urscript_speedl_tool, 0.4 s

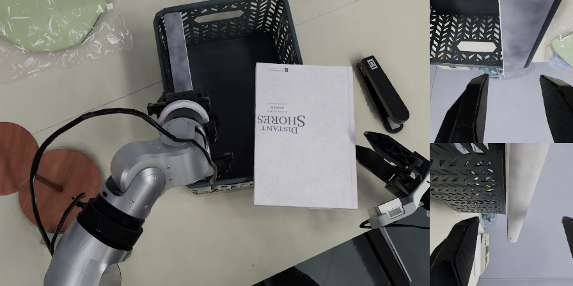R 220 691 182, -79 0 62, 1 -100 1, 66. L -42 639 241, -5 74 67, -99 5 -13, 38. Camera 833, 0 97 26, 100 0 0

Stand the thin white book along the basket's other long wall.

speedl(in_tool([0.009, -0.001, 0.030, 0.02, 0.19, -0.01]), a=5) # right
rq_move(102) # right
speedl(in_tool([-0.017, 0.108, -0.099, 0.16, 0.42, -0.07]), a=5) # left
rq_move(139) # left
